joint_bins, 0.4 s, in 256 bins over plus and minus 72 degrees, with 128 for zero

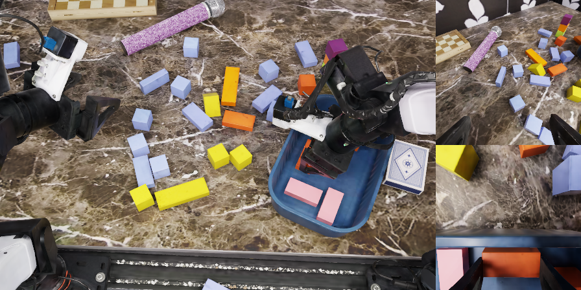R joints 32 84 41 -29 -11 -34, 228 -129 29, 15 31 -94, 91 -40 1, 60. L joints 8 45 27 -20 36 25, 259 241 152, 70 -50 -51, -58 -82 0, 84. Camera -147 20 702, 50 3 -87, 5 -100 0

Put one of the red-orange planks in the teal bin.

128 128 128 128 128 128 131 128 128 128 128 128 128 230
